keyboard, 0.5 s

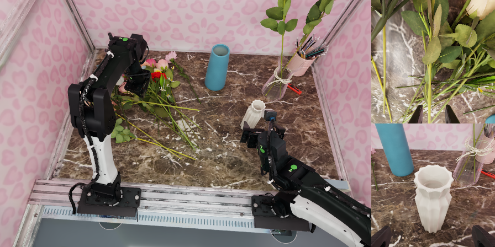R 260 714 361, 4 39 92, 100 -2 -4, 91. L -172 737 515, 6 100 -1, 32 -1 95, 26. Camera 871, 0 89 46, 100 0 0

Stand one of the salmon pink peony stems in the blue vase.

L> x1
